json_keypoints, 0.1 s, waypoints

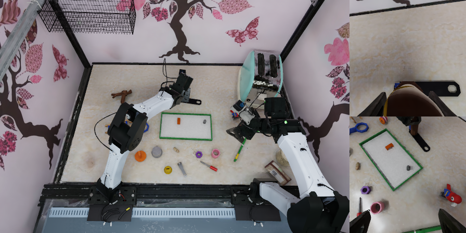R 258 -214 179, 43 51 -75, 76 -65 0, 93. L 490 12 87, 68 -10 -73, -17 -99 -2, 59. Camera -120 42 918, 49 0 -87, 0 -100 0
{"right": {"points": [206.6, -274.4, 268.8, 215.1, -177.1, 179.1, 301.4, -250.3, 179.2]}, "left": {"points": [408.9, 24.4, 174.4, 483.5, -26.3, 86.0, 496.8, 51.2, 87.8]}}

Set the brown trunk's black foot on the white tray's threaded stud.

{"right": {"points": [207.2, -275.2, 268.4, 215.1, -177.4, 179.1, 301.7, -250.3, 178.6]}, "left": {"points": [416.4, 25.7, 176.8, 491.7, -27.5, 90.8, 506.3, 49.1, 91.4]}}
